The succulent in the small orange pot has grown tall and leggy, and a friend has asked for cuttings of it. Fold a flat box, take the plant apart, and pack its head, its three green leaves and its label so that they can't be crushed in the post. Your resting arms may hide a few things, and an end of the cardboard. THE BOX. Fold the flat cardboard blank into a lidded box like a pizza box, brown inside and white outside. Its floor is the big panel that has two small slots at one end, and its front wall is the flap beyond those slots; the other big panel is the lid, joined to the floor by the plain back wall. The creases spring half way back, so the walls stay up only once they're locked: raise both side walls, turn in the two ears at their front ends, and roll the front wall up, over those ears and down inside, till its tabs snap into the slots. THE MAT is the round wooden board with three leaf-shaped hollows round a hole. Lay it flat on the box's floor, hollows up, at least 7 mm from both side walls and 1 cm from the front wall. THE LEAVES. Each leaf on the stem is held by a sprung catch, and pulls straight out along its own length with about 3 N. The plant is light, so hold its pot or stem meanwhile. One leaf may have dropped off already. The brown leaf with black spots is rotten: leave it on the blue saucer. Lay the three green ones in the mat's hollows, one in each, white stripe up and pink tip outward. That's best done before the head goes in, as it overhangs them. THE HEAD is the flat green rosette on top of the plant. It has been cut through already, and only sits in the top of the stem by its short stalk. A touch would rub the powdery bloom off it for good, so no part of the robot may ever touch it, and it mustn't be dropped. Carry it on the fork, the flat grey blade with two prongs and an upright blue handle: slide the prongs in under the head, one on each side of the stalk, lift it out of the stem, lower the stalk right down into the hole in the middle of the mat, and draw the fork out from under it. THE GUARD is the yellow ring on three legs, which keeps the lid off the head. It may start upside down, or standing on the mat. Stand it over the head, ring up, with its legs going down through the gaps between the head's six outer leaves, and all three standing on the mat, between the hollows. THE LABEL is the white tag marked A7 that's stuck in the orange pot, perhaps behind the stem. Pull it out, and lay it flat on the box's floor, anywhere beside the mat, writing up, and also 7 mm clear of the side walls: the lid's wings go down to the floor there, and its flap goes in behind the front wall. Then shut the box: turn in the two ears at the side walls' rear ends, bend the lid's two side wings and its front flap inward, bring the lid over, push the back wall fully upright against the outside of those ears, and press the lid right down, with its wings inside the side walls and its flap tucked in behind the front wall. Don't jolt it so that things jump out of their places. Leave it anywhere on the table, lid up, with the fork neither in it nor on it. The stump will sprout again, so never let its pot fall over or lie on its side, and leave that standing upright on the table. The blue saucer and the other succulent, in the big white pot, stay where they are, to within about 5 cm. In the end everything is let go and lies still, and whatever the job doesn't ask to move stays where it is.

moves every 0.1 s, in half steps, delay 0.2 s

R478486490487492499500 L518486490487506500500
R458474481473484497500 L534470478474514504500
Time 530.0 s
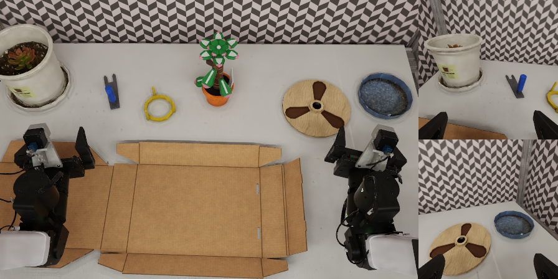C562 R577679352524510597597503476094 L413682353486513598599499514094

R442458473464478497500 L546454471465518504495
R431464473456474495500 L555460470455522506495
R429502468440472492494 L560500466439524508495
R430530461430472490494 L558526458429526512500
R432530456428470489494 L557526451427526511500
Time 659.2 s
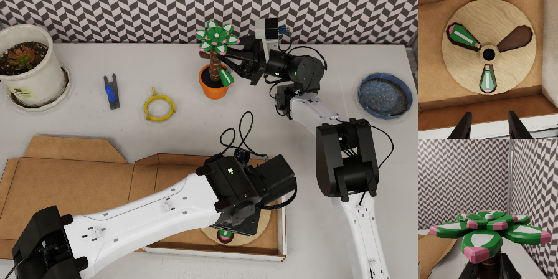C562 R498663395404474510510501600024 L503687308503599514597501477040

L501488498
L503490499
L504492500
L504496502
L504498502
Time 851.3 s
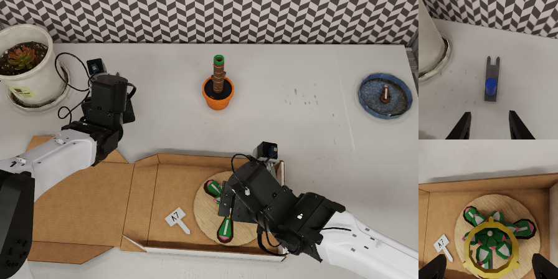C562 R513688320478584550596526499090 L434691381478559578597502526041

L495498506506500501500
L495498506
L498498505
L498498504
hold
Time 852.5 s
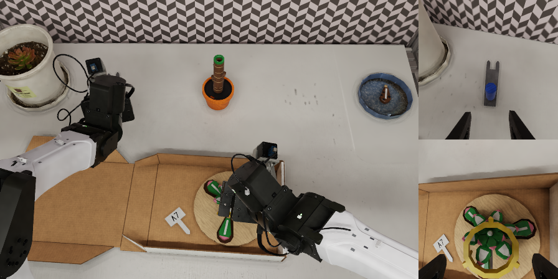C562 R513689320478584550596526499090 L433691382478556580597501526041

R492516503
R490510507
R489510506
R491512505
R492516503
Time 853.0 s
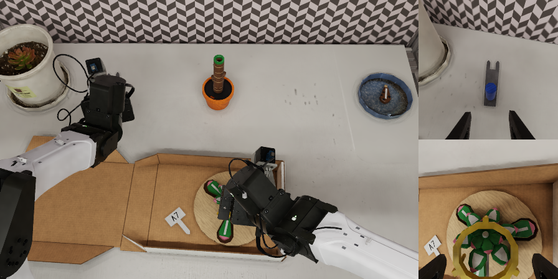C562 R513694320479584549597525498090 L433691382478556580597501526041

R490514502
R490514502
R492508503
R493502501
R493498501
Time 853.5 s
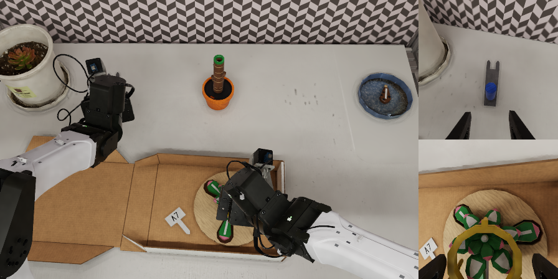C562 R512697320479584549597525498090 L433691382478556580597502526041

R494500499
R496500500
R496500500
R496500498
hold
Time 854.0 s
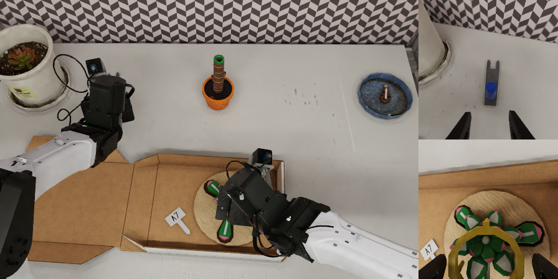C562 R512697321478584550597526498090 L433691382478556580597502526041

hold
hold
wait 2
R500500500500500500492 L496514518500508500500
R500500500500500500492 L493528530500514500500
R500500500500500500495 L493534539501518498500
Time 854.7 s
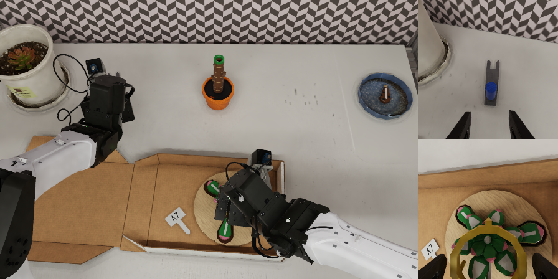C562 R511697321478584550596526499089 L433691382478557579597502526041

L502516534503516497500
R500500500500500500489 L514496537508514497500
R500500500500500500489 L519484540511512496500
R500500500500500500494 L516484542512510497500
L510484535511508496500
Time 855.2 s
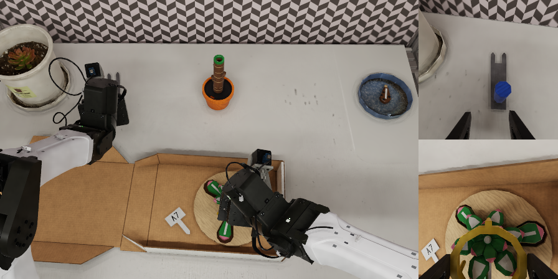C562 R511697321478584550596526499077 L430700385481560578598504521041

R500500500500500500485 L507486532510506498500
R500500500500500500485 L509484533510506498500
R500500500500500500486 L510482535511506496500
L510484535509506495500
L508484535509504495500
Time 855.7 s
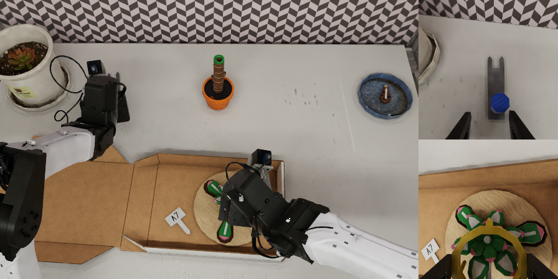C562 R511697321478584550596526499075 L430702389482560578598503519041

L511482529510504498500
L512482523508504497500
L511480518508504497500
L511478518508504497500
L511478518508504497500
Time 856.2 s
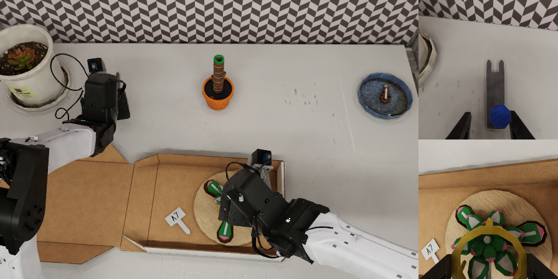C562 R511697321478584550596526499075 L429703391483559579598503519041

L511478518508504497500
L510480516507504499500
L507488510505504498500
L505496502
hold
hold
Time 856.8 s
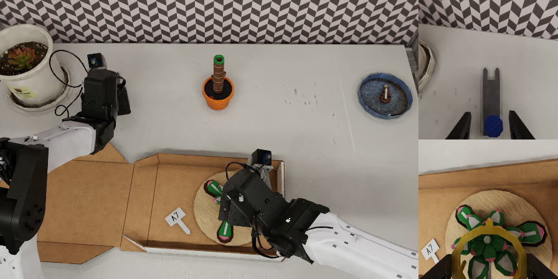C562 R511697321478584550596526499075 L430700393485557581598501518041

hold
L499504497
L499504497
L499504497
L499504497
L499504497
L499504497
L499504497
L499504497
L499504497
L499504497
L499504497
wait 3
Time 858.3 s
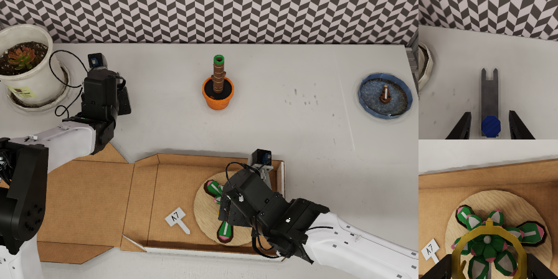C562 R511697321478584550596526499075 L431700393486557581599501517041

hold
R503494499 L500500500500500500481
R504488500 L500500500500500500481
R505482498 L500500500500500500475
R507476499 L500500500500500500485
R510466498 L500500500500500500492
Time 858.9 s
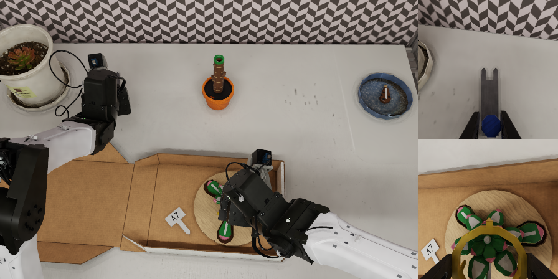C562 R511697321478584550596526499075 L431700393486557581599501517019

R510458498 L500500500499500502493
R509446500 L500500500500500500493
R509440504
R510438502
R511438501
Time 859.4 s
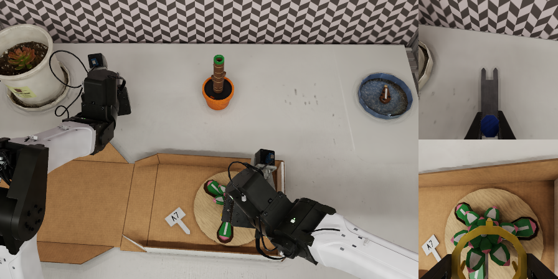C562 R513694319479584549597525498075 L431700393486557581599501517016

R511434501
R508432501
R505436502
R506452501
R507460499
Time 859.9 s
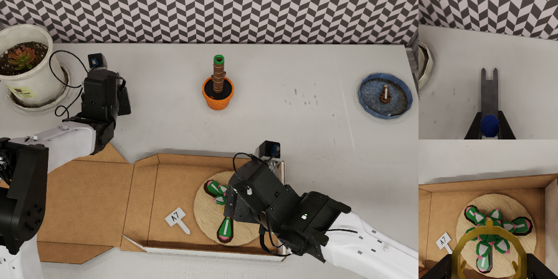C562 R513685319478584550596526498075 L431700393486557581599501517016

R508462497
R506456501
R504454502
R503454503
R504456502
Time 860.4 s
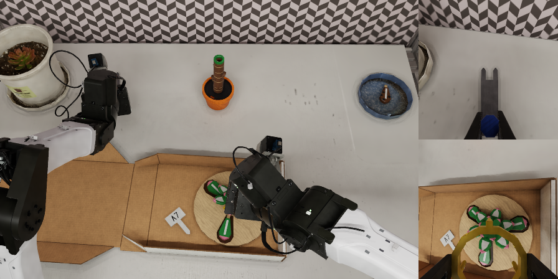C562 R514680319479584549597525498075 L431700393486557581599501517016

R504458502
R504464502
R504468502
R504472502
R503472503
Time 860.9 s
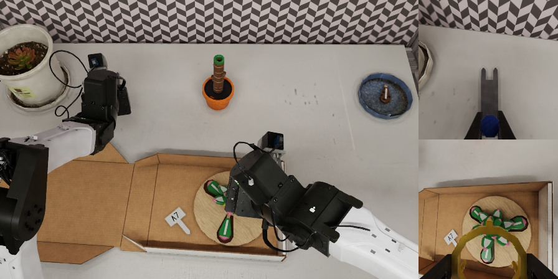C562 R514677319479585549597525498075 L431700393486557581599501517016

R502472505
R500472504502498505490
R498476504
R498486499
hold
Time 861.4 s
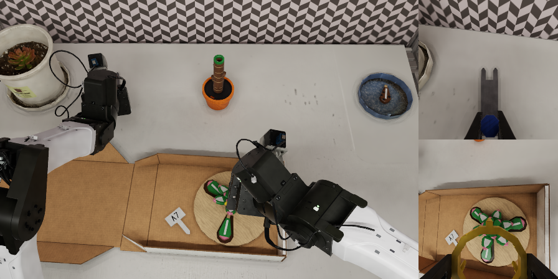C562 R514675319479584550597526498075 L431700393486557581599501517016

R501504498
hold
hold
hold
hold
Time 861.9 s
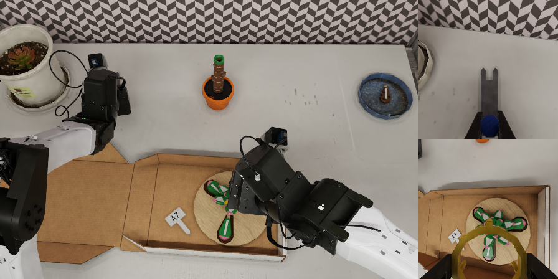C562 R514674319477584549596527499075 L431700393486557581599501517016

R517506492509486500490 L500476500
R533510484515472500490 L500452500
R543514478520464500490 L501424494
R536510479520460500490 L501396487
R520508485520460500490 L503378488
R517512486517460501490 L514368478507504499490
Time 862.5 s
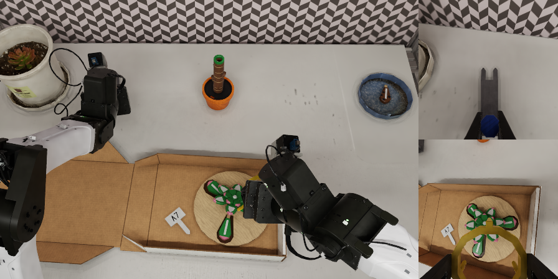C562 R521675317472581551596527510075 L431699392485559579599502517016

R518516484517460501490 L521374463507510499490
R519514482517460501490 L527390451503514499490
R517512481519458502490 L541420435501524498490
R515512481519458502490 L550452419498532499490
R515514481517458501490 L555478409494536499490
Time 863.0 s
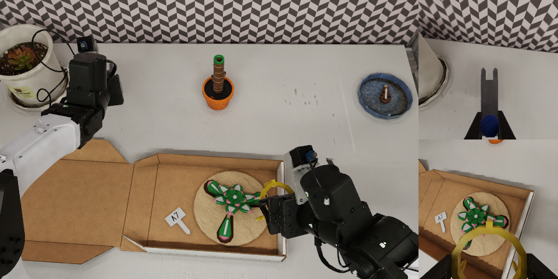C562 R529676314462576553592524531075 L432680387488558581599501514016

R503512484513466501490 L544480437496528498490
R503512484513464501490 L546470442501530498490
R506514481513462501490 L549466436503532497490
R515516476514460502490 L554466419502538496490
R507514479512468503490 L546462442503530497490
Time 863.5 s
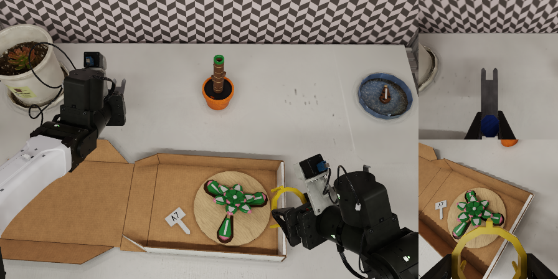C562 R534677312453571552585520549075 L438680374501562578600501498016

R503516473510464502490 L546462442503530497490
R507520470508460501490 L547470436502532496490
R517522468510458502490 L554478415499538497490
R507522470505466502490 L544474437502530496490
R501520463507462503490 L546472437502530496490
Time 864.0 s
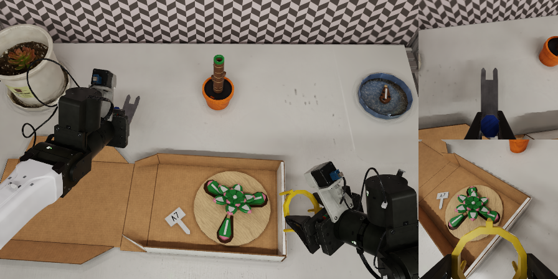C562 R540678311445567551577515563075 L445678361516564576598499480016

R500520461509458504490 L547476431502532496490
R513522462511458505490 L552480414499538497490
R502520466506464505490 L541478433499530497490
R498518462506460507490 L542476436500530496490
R500516461507458508490 L543480430499532497490
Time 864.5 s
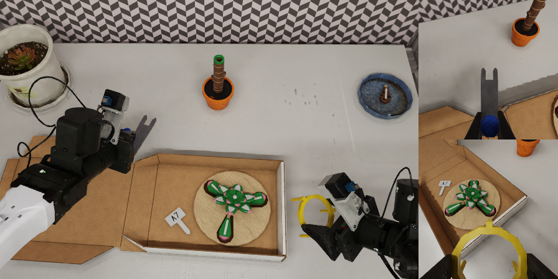C562 R546679309440564548567507574075 L453677348530565570593497463016

R511514461509458509490 L551484411497538497490
R502504468508464510490 L540480431499530497490
R497496468513462510490 L540482431500530496490
R500494467515460511490 L540486426497532497490
R509494465517460512490 L548488410497538497490
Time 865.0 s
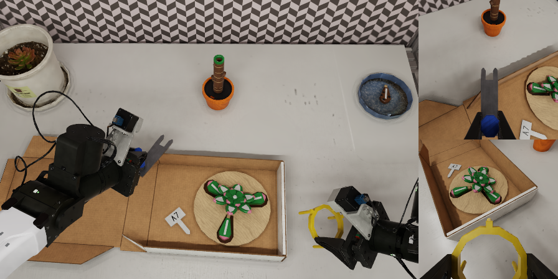C562 R551684305433564538552504585075 L460675337542566563585495448016

R501492470512468512490 L538484432499530497490
R486492472508476512490 L539484430497530497490
R478486477505484513490 L539486423497532497490
R479484484500492513490 L546486409495536496490
R480484486496496514490 L533484427498528495490
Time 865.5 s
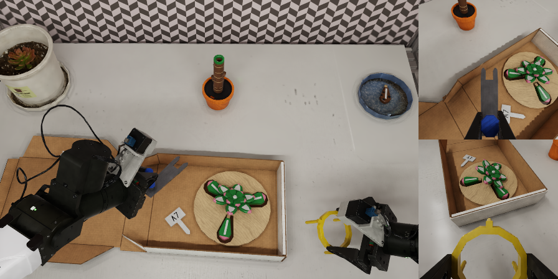C562 R555685302428562531536497593075 L467675325552567553575493434016

R482486487493500515490 L534492430495528496490
R484490491494500513490 L536502426495530498490
R488492492496500509490 L543504421495534498490
R492496494495500506490 L534516441493526497490
R495500496 L521524468495516498490
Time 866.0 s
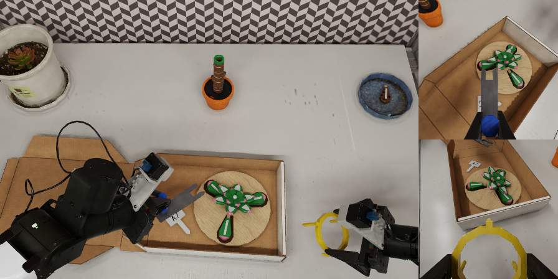C562 R553683301424558529534497594075 L474675312561569540562490422016

L516528485495510498490
L516514494497508497490
L517504497501506494490
L518498499501506492490
L516502499501506494490
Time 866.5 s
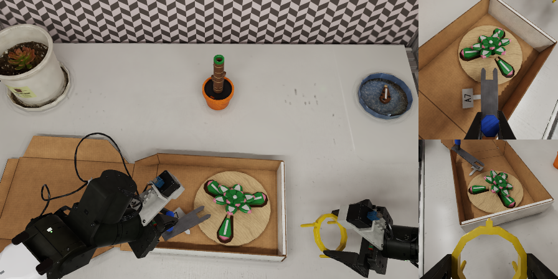C562 R552683300423557528534499594075 L477683307561573531557487419016

L516504499501506494490
L513504500501506494490
L513502500501504494490
L513502500501504494490
L514496498501506494490
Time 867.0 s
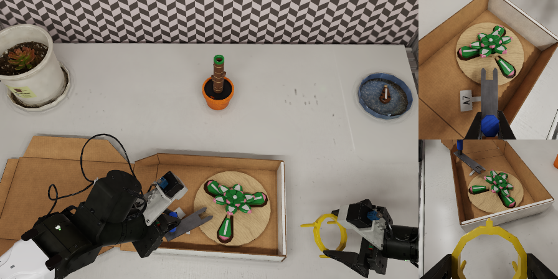C562 R552683300423557528534499594075 L478686307561573530557485419016

L512492499502504495490
L512486497503504493490
L511484496503504493490
L508484497503504493490
L508486497502504495490
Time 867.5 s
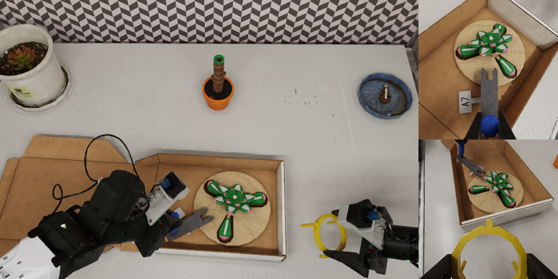C562 R552683300423557528534499594075 L478688308561574529556485419016

L506486496502504495490
L506488496502502495490
L503490497
L503494499
hold
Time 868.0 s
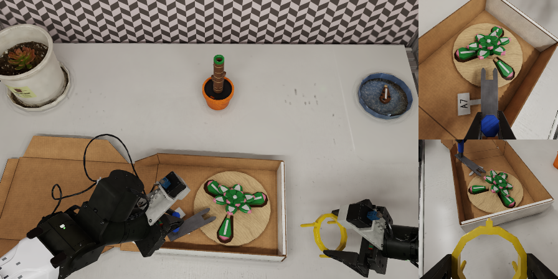C562 R552683301423557528534499594075 L479687308563572529555484418016

hold
hold
L505508504
L511514509501502498490
L518518515
L519520515
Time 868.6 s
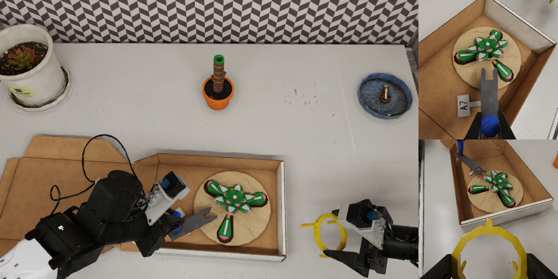C562 R552683301423557528534499594075 L480686308564571529555484418016

L523514517
L525506518
L519502515
L518496519
L519490522
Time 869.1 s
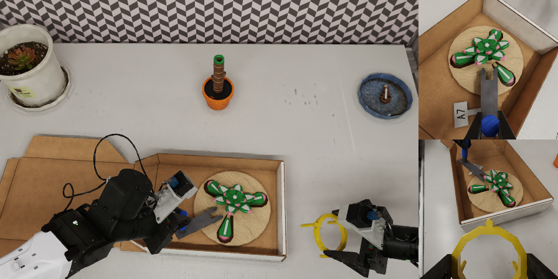C562 R552683301423557528534499594075 L483690309564571527553484417016

L521490523
L523490522
L522490523
L522490523
L516490523503494499490
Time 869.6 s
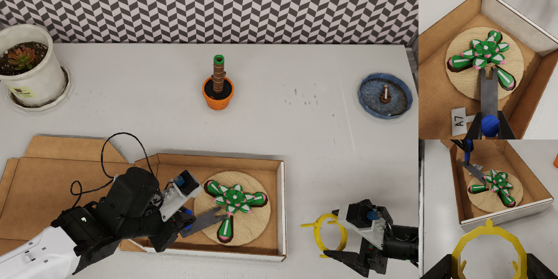C562 R552683301423557528534499594075 L485691310565571527552484416016

L511488520504494500490
L507488519504494500490
L507488519504494500490
L507488519504494500490
L507488519504496500490
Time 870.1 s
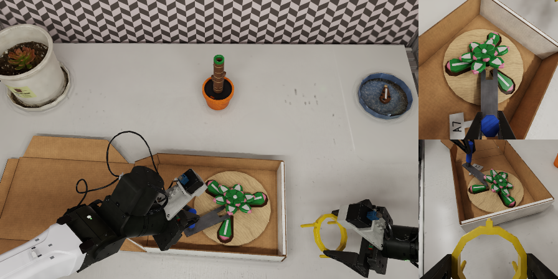C562 R552683300423557528534499594075 L487691311565571526552483416016

L503490517
L501496512
L498502505
L497504503
hold
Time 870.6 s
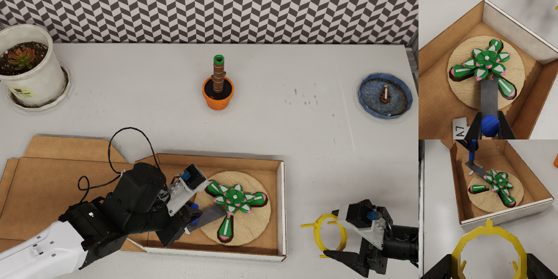C562 R552683300423557528534499594075 L488690313565570529553485417016

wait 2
L504502502
L507502503
L512504508
L513500510
L515498511
L515498511
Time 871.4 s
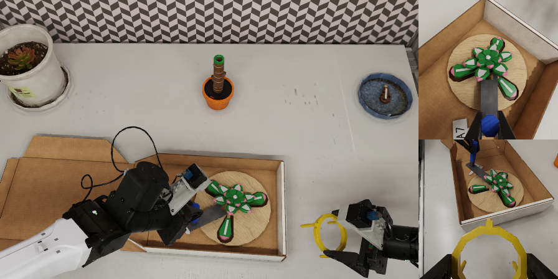C562 R552683300423557528534499594075 L488691314564571528554484417016

L515498511
L516500509
L516500509
L516500509
L512500508
